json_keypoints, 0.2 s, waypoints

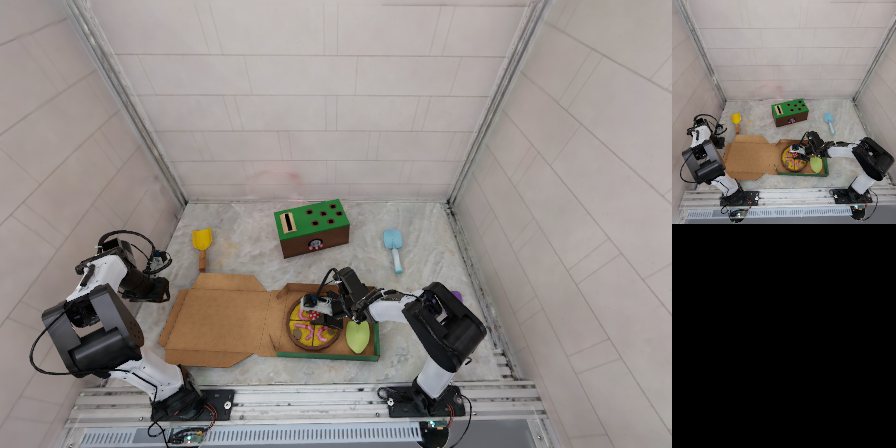R 222 -3 41, 1 78 -62, -100 -1 -4, 35. L 274 467 79, 14 0 -99, 6 100 1, 42. Camera -122 -58 893, 64 -2 -77, -2 -100 1
{"right": {"points": [220.3, -97.1, 116.1, 249.8, -3.0, 42.2, 194.4, -3.7, 40.0]}, "left": {"points": [257.5, 466.9, 197.6, 275.5, 497.8, 79.0, 272.1, 436.3, 78.4]}}

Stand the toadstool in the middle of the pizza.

{"right": {"points": [214.4, -95.1, 116.5, 246.7, -0.7, 45.0, 194.8, -1.8, 39.2]}, "left": {"points": [257.6, 467.1, 197.5, 275.7, 498.2, 78.9, 272.2, 436.0, 78.4]}}
